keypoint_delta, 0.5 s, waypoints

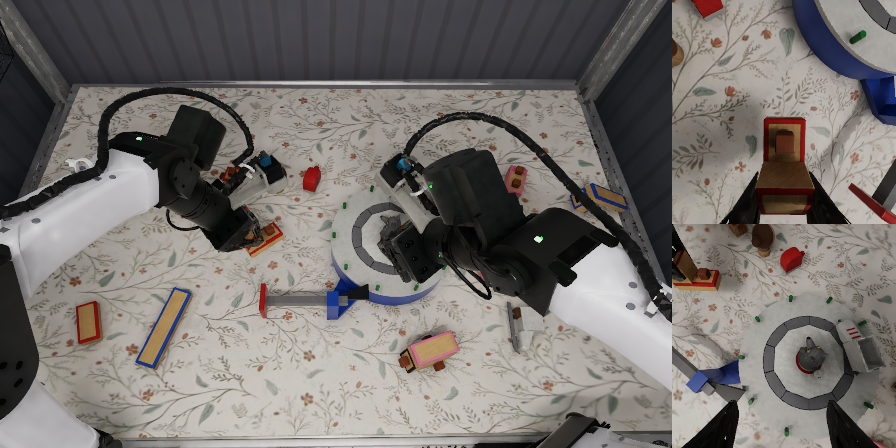R 100 545 288, -37 79 49, 78 -2 62, 63. L -124 626 331, 43 90 9, 57 -19 -80, 31. Camera 709, 1 87 49, 100 -2 0

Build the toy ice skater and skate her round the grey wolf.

R507489467455453507424418542 L513463493528475527557476466
